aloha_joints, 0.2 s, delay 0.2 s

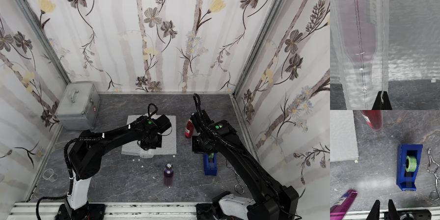R joints 24 71 69 -75 7 27, 221 -223 187, 24 -1 -97, -6 -100 0, 14. L joints -49 117 95 -61 -7 -47, 294 2 76, 19 1 -98, -4 -100 -1, 3. Camera -125 -56 883, 63 -1 -77, 0 -100 1
[-0.855, 2.048, 1.658, -1.059, -0.127, -0.825, 0.03, 0.421, 1.238, 1.206, -1.310, 0.119, 0.474, 0.15]

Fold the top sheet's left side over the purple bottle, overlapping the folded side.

[-0.858, 2.042, 1.606, -1.009, -0.131, -0.825, 0.00, 0.421, 1.238, 1.206, -1.310, 0.119, 0.474, 0.15]
